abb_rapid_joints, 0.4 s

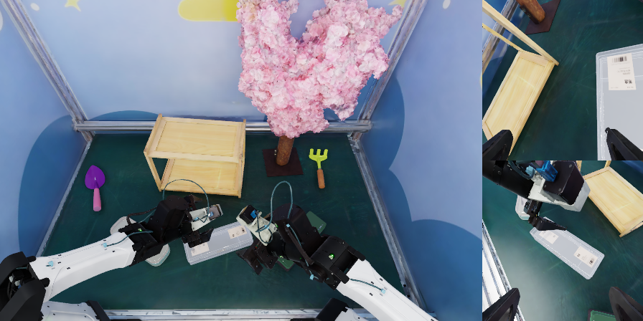R joints 43 51 48 -40 -9 -9, 182 -94 203, 42 62 -67, 83 -56 0, 91. L joints -43 80 43 -1 -3 35, 292 42 123, 62 -50 -61, -79 -38 -48, 92. Camera -112 -62 890, 63 -1 -78, -1 -100 1
T_ROB_R: MoveAbsJ [43.3,50.7,47.9,-39.6,-9.3,-8.6], vmax, fine, tool0;
T_ROB_R: g_MoveTo 91.2;
T_ROB_L: MoveAbsJ [-43.3,80.0,42.6,-1.0,-3.4,34.5], vmax, fine, tool0;
T_ROB_L: g_MoveTo 91.6;

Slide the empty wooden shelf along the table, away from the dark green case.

T_ROB_R: g_MoveTo 92.0;
T_ROB_L: MoveAbsJ [-45.3,83.0,44.3,10.1,-25.4,49.2], vmax, fine, tool0;
